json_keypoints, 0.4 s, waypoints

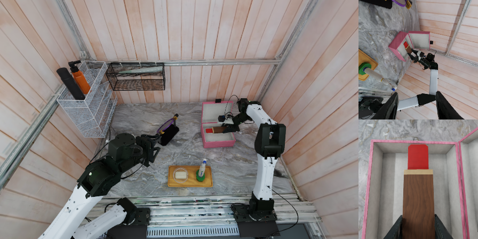R 449 -232 93, 4 56 -83, 100 3 7, 39. L 205 140 355, 69 -57 -45, 47 -13 87, 50. Camera -115 59 895, 63 -1 -78, -3 -100 -1
{"right": {"points": [445.1, -298.6, 192.2, 420.2, -232.6, 90.8, 478.6, -230.6, 94.6]}, "left": {"points": [123.2, 208.2, 409.2, 221.9, 135.4, 385.3, 189.0, 144.3, 324.4]}}

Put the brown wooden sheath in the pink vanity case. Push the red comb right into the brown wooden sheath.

{"right": {"points": [438.5, -298.0, 189.9, 426.8, -229.5, 91.6, 446.8, -228.9, 91.7]}, "left": {"points": [123.2, 208.2, 409.2, 221.9, 135.4, 385.3, 189.1, 144.3, 324.4]}}
